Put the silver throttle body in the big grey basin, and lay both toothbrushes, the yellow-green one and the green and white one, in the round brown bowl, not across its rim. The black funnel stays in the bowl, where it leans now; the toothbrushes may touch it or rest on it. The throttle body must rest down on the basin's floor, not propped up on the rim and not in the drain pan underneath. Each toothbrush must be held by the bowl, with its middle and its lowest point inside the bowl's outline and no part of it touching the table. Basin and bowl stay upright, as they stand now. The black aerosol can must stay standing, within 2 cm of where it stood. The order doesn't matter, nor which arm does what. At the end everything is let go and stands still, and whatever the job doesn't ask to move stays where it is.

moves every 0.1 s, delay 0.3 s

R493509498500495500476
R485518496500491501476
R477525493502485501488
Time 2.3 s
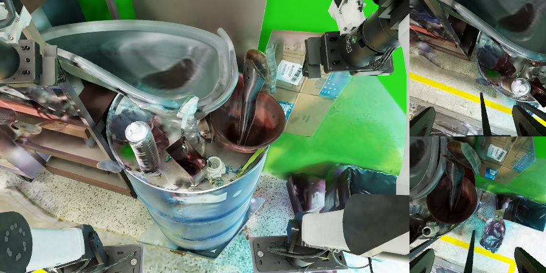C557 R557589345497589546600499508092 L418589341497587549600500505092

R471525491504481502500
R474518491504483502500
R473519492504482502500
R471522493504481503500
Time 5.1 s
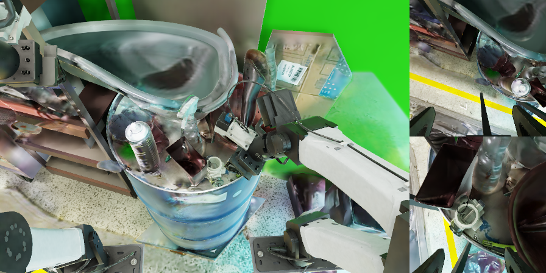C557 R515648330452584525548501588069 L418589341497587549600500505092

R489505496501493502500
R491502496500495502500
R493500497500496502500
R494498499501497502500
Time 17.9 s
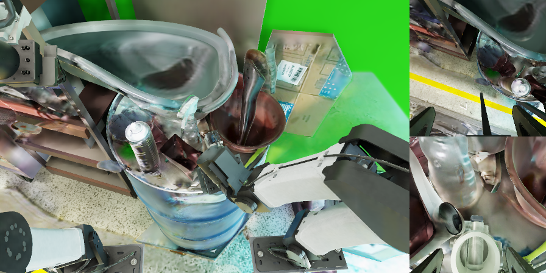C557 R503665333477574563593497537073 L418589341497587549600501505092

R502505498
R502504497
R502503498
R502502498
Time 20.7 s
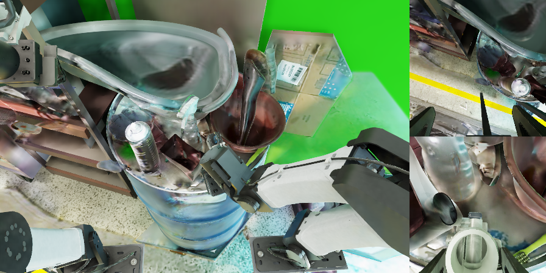C557 R505666331478577560592497538060 L418589341497587549600501505092

R494465508504500505490
R492462509505500505490
R489454513507501507490
R488448514508501508490
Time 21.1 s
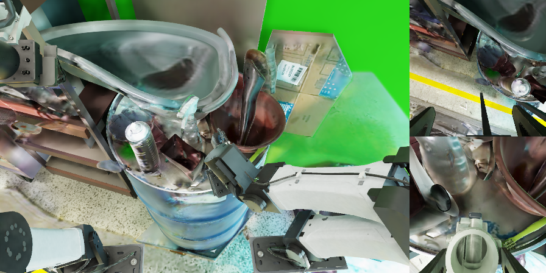C557 R509663328480580557592495539060 L418589341497587549600501505092

R490440516508501507490
R492433518508501506490
R493425530508501505490
R494419540508501505490
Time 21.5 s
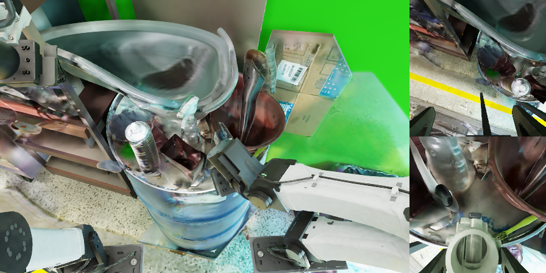C557 R511657326481581555592495539060 L418589341497587549600501505092

R492436534508500504490
R492444541507498502490
R495450548504497498490
R495450555504498498490
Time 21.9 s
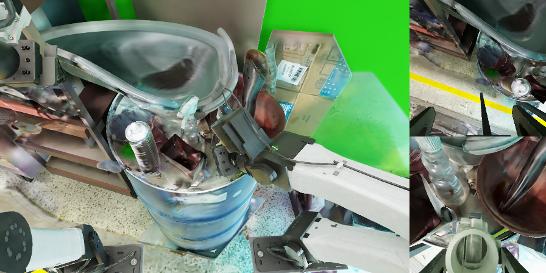C557 R512640333482580557593495536060 L418589341497587549600501505092

R490451554506497500490
R490456549506496500490
R492465535506496501490
R489468536506496501490
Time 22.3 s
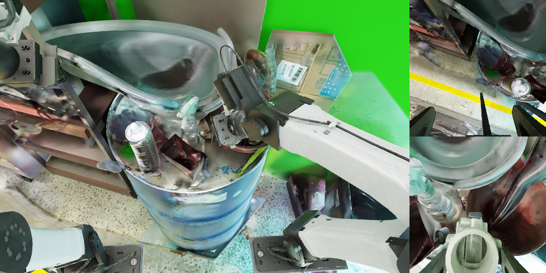C557 R512631347486582555593492536060 L418589341497587549600501505092

R486467540506497502490
R483465549506497502490
R487468538506498502490
R483471536507497503490
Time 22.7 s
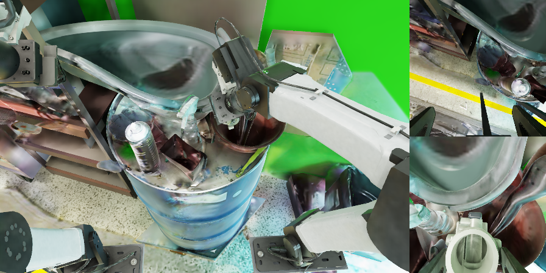C557 R511627357486583554592490538060 L418589341497587549600501505092

R479474538506497504490
R474475545506497505490
R479475536506498504490
R477477534507498505490
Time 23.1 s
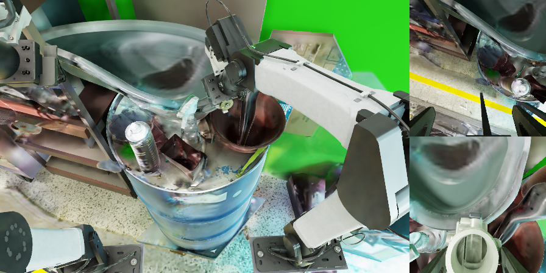C557 R507625368486583554591489540060 L418589341497587549600501505092

R473478536507497506490
R467481541507497506490
R472480533507497506490
R470482531507497506490
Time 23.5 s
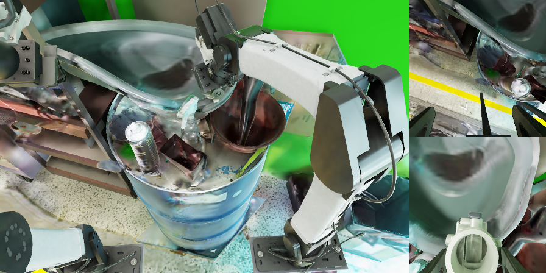C557 R501626378485584553590490542060 L418589341497587549600501505092

R467481532508497507490
R461483537508497508490
R466483528507497507490
R464485525507496507490
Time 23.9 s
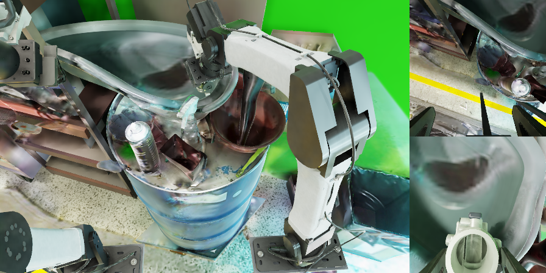C557 R495629387483584552590492543060 L418589341497587549600501505092

R461486527508496508490
R456488532509496509490
R464486525507497508490
R466492521506497508490
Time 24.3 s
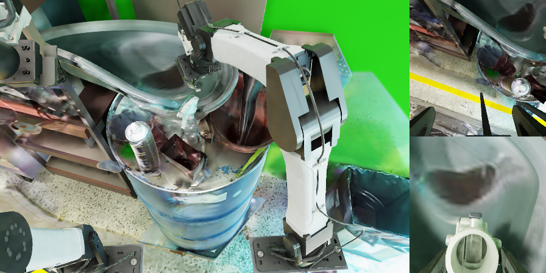C557 R488634395480583552589493545060 L418589341497587549600501505092

R466494523507498508490
R463496526508498509490
R468492519507498508490
R475493512506498507490
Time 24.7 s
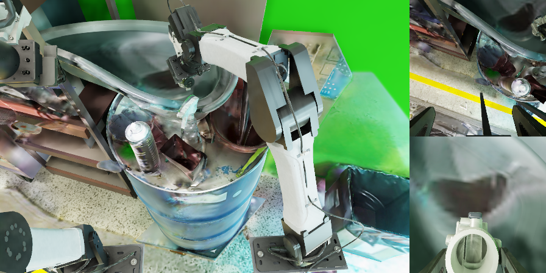C557 R481640401476582553588495547060 L418589341497587549600501505092

R480490510507499507490
R482490509507499507490
R485498504504499505490
R488504500501499503490
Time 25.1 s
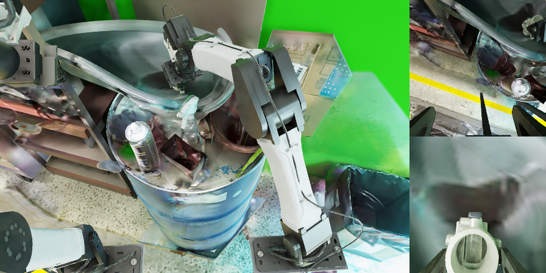C557 R475647406473580554587497549060 L418589341497587549600501505092

R488504500501499503490
R487501501502499504490
R487497502503499504490
R487496502503499504490
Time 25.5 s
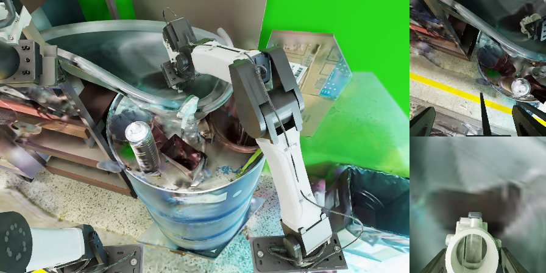C557 R474649407472578555587497549060 L418589341497587549600501505092

R488497501503499504490
R488498500502499504490
R489498499501499503490
R489498499
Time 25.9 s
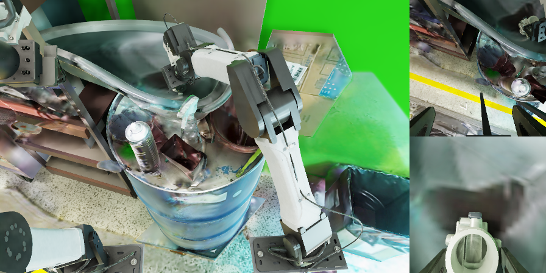C557 R474652408471578556587497549060 L418589341497587549600501505092

R489498499
R489498499
R489498499
R489497499
R490498499
R491497499
R493497499
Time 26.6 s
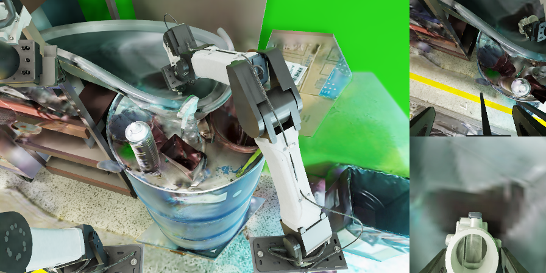C557 R474652408471577557588497548060 L418589341497587549600501505092

R495497500
R497498501
R497497501
R498498501
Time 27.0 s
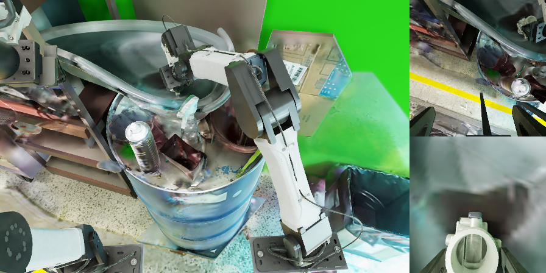C557 R472652407470576557587498549060 L418589341497587549600501505092

R499498501
R500498501
R500498501
R500498501
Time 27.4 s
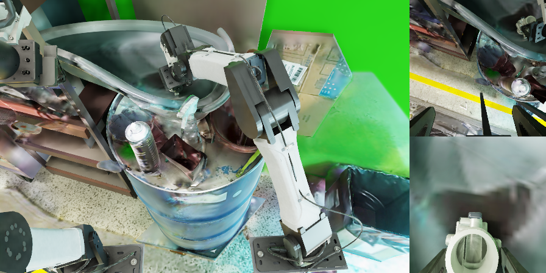C557 R471652407469576557587499549060 L418589341497587549600501505092

R501498501
R501498501
R500498501
R501498501
R500498501
R501498501
R501498501
R501498501
R501498501501500500522
R500498501501500500522
R501498501501500500518
R503503498
R503504497
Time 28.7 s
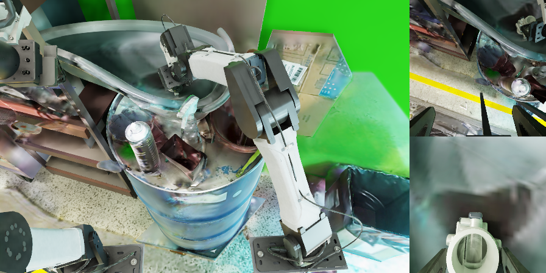C557 R471651408468576557587499549071 L418589341497587549600501505092

R503504497
R503504497
R503504497
R503504497
R503503497
R502502498
hold
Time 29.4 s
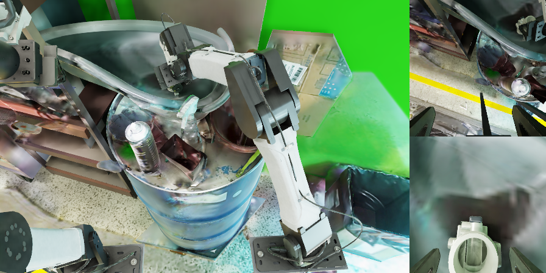C557 R471651408468575558587499549080 L418589341497587549600501505092

R500497501
R500497501
R500497501
R500497501
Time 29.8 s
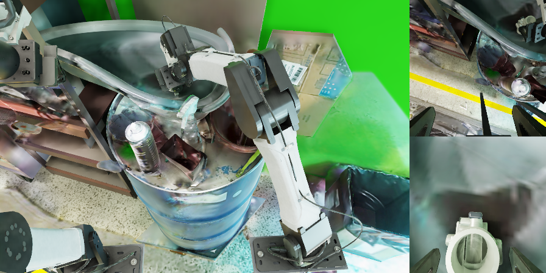C557 R471652407468576557587499549080 L418589341497587549600501505092

R500497501
R500497501
R500497500
R500497500
R500497500
R500497501
R500497500
R500497501
R500497501
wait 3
R502485497
R504471493
R506452488
R506438486
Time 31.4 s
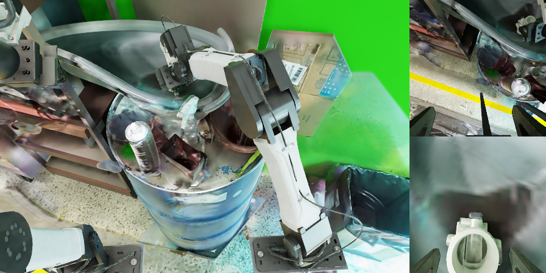C557 R471652407468576557587499549080 L418589341497587549600501505092

R507436476502499501500
R507438468503497501500
R506454463503496500500
R507474459501496498500
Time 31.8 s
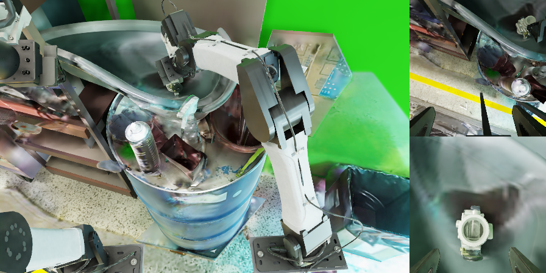C557 R474638402469577555587499550080 L418589341497587549600501505092

R508494459498496496500
R506508471496497495500
R507508471497497496500
R509506467498497497500
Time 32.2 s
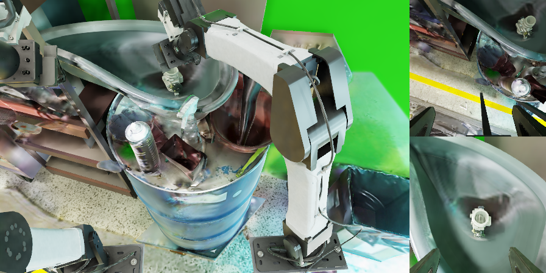C557 R476617391464572559585498553080 L418589341497587549600501505092

R510502459499496497500
R506500471500496498500
R506502471500496498500
R507510467499496498500
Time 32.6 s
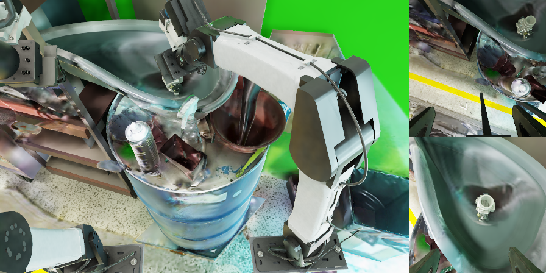C557 R479616379464574557583497556080 L418589341497587549600501505092

R508512460499495498500
R505508471499496499500
R506510472500496499500
R506517468500495499500
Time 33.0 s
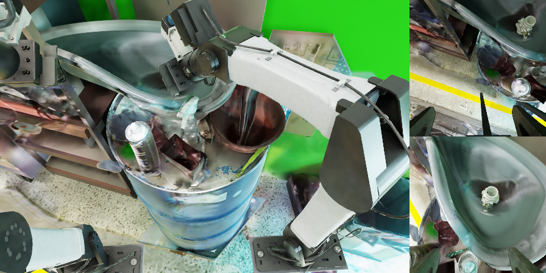C557 R482613368461573556580496560080 L418589341497587549600501505092

R508522459499494499500
R505517471499495499500
R506522475499495500500
R507531474499495500500
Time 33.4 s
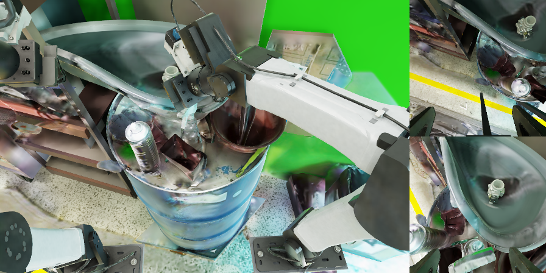C557 R484613357457570556577496564080 L418589341497587549600501505092

R510541466498493499500
R505531474498494499500
R504533478498494499500
R504538478498494500500
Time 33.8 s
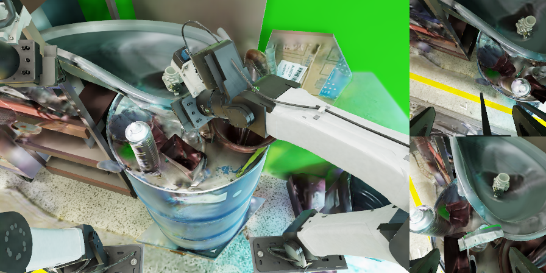C557 R488617347453567557574495567080 L418589341497587549600501505092

R508548473496494499500
R505539478496495499500
R504538480496494499500
R504537481497494500500
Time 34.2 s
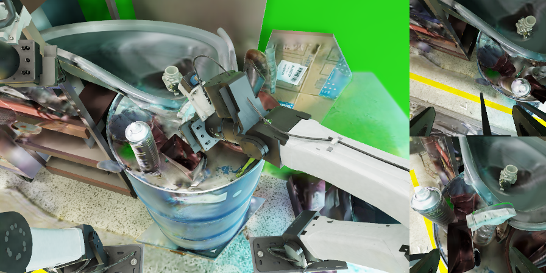C557 R491624340448565556571495571080 L418589341497587549600501505092

R506541480496494499500
R505537482496495499500
R502528487496496498500
R502525488496496498500
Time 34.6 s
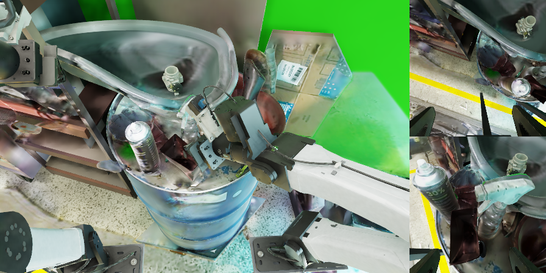C557 R493633334444563554568497574080 L418589341497587549600501505092

R501523489496497499500
R502524489496497499500
R502523490496497498500
R502521490496497498500
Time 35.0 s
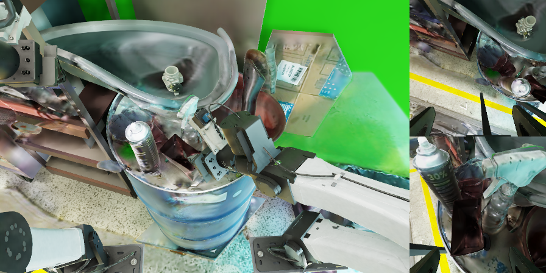C557 R494639331442562553566497575080 L418589341497587549600501505092

R502520491496497498500
R502520491496497498500
R502520491496497498500
R501518493496498498500
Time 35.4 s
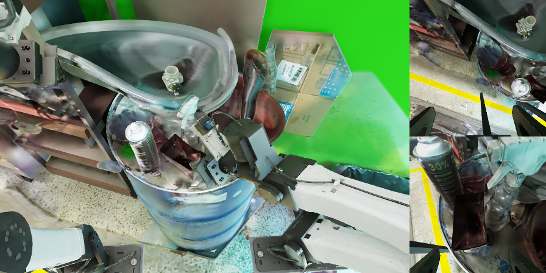C557 R495642329441562552564498577080 L418589341497587549600501505092

R501515494496499498500
R501514495496499498500
R501514495496499498500
R501514495496499498500
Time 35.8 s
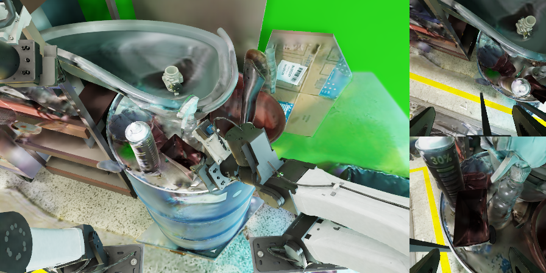C557 R495644328440561551563498577080 L418589341497587549600501505092

R501513495496499498500
R501512496496499498500
R500508497497499498500
R500505498
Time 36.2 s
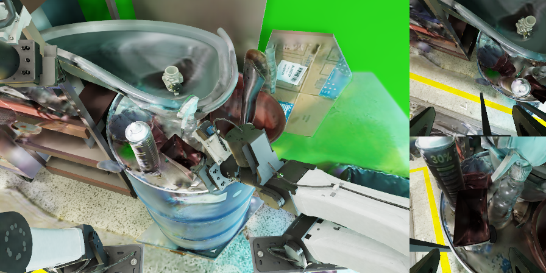C557 R495645328440562550563498578080 L418589341497587549600501505092

R500503499
hold
hold
hold
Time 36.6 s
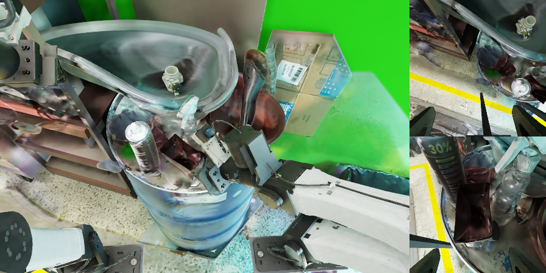C557 R495647327440564548562499578080 L418589341497587549600501505092

hold
R493507505
R487514510
R489513509
R492513508
R491507510
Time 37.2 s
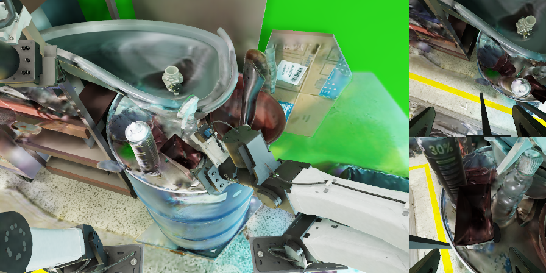C557 R494648328439563548562499579080 L418589341497587549600501505092

R491508510
R493505509
R493501510
R493499510502502501500
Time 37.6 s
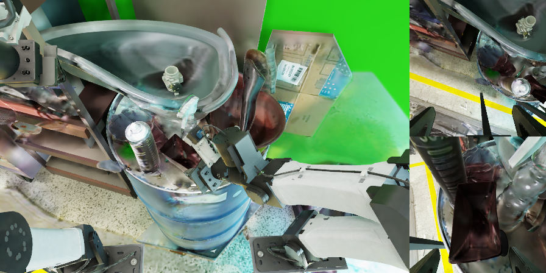C557 R490654330440565546561500580080 L418589341497587549600501505092

R492498511502502501500
R492497512503502502500
R492495513503503502500
R492495512503503501500
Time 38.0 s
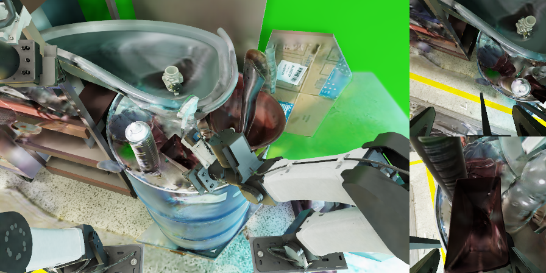C557 R489657330440566545560500580080 L418589341497587549600501505092

R493493511502503501500
R494490512503503502500
R494487513504503503500
R495488512504503503500
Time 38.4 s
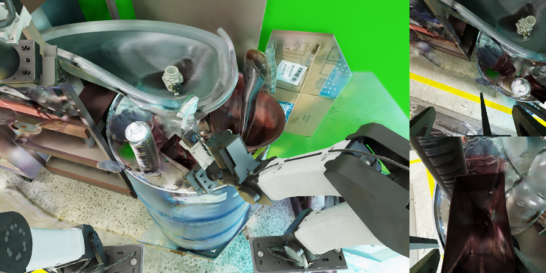C557 R488660331440567544560500580080 L418589341497587549600501505092

R495489512503503502500
R496490511503503502500
R497491510502503501500
R499495506
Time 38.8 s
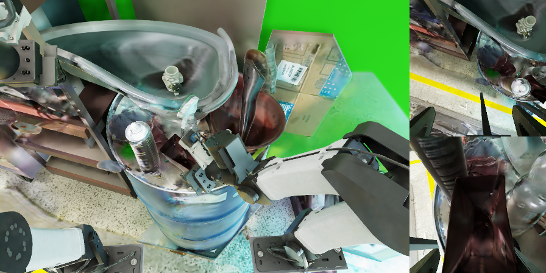C557 R487659331440566545560500580080 L418589341497587549600501505092

R500497504
hold
hold
hold
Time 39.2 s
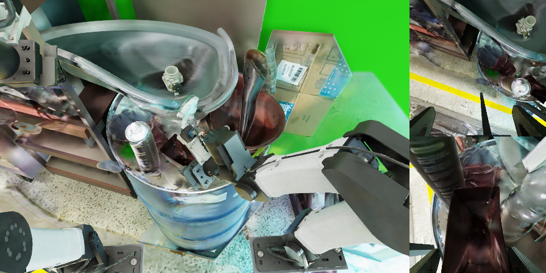C557 R486657334440564548562499579080 L418589341497587549600501505092

R500500500500500500495
R500499500500499501495
R500499500500500501494
R499500499500499500494
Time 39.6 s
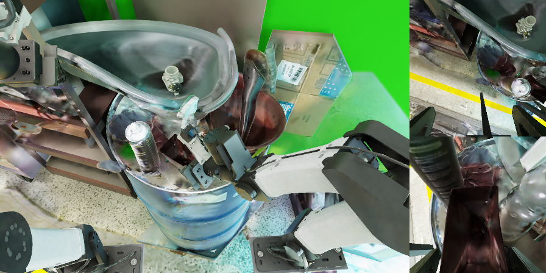C557 R486657334441565548562499578079 L418589341497587549600501505092

R499500499500499500494
R499500500500499500494
R499500500500499500494
R499500500501499500494
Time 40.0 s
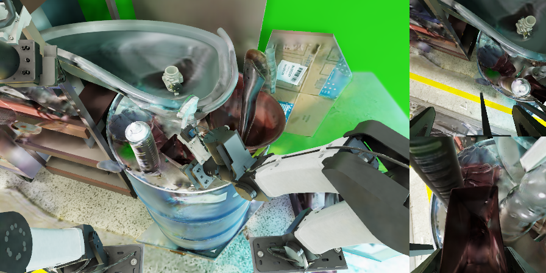C557 R486657334441565548562499578071 L418589341497587549600501505092

R499500500501499500494
R499500499500500500494
R500500499500500500494
R500500500500500500494
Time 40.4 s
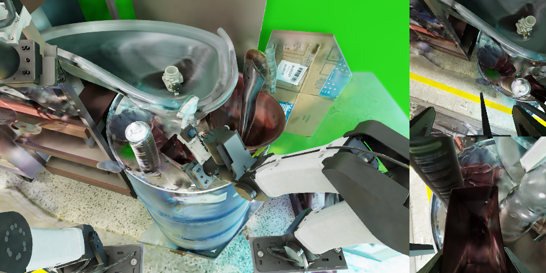C557 R486657334441565548562499578062 L418589341497587549600501505092

R500500500500500500495
R500500500500500500507
hold
hold
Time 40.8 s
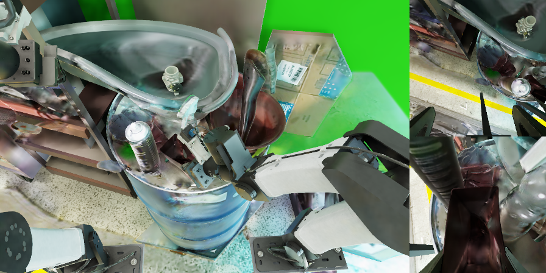C557 R486657334440565548562499578060 L418589341497587549600501505092

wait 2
R502499498500501500500
R505499497500502500500
R508498494500506500500
R511499491500509500500
R511500492500509500500
R513505493499511499500
